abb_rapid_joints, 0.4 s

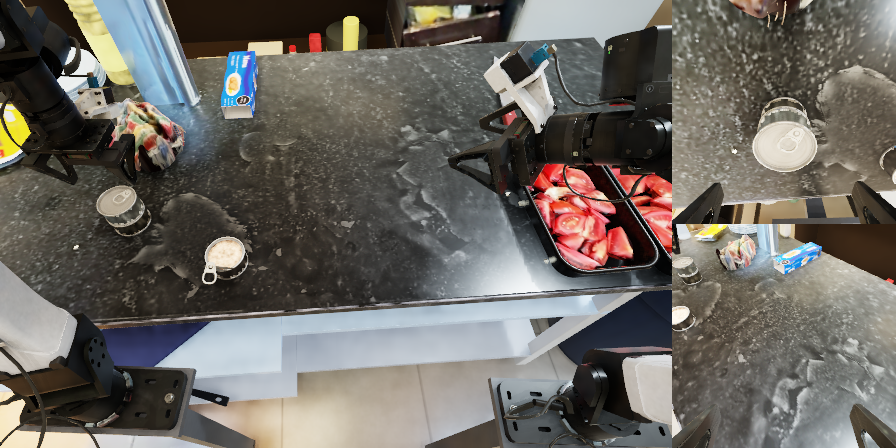R joints 4 68 45 -21 -41 -32, 308 -174 197, 49 70 -51, 81 -58 -2, 93. L joints 14 99 79 -71 0 14, 299 383 118, -2 0 -100, -1 -100 0, 94. Camera -80 -1 562, 56 3 -83, 3 -100 -1
T_ROB_R: MoveAbsJ [4.4,68.4,45.3,-20.8,-41.4,-31.7], vmax, fine, tool0;
T_ROB_R: g_MoveTo 93.4;
T_ROB_L: MoveAbsJ [14.0,99.2,78.7,-70.8,0.3,14.2], vmax, fine, tool0;
T_ROB_L: g_MoveTo 94.1;

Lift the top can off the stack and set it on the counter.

T_ROB_R: MoveAbsJ [4.4,68.4,45.3,-20.7,-41.4,-31.9], vmax, fine, tool0;
T_ROB_R: g_MoveTo 94.3;
T_ROB_L: MoveAbsJ [14.4,99.5,74.4,-65.9,0.6,14.4], vmax, fine, tool0;
T_ROB_L: g_MoveTo 94.6;
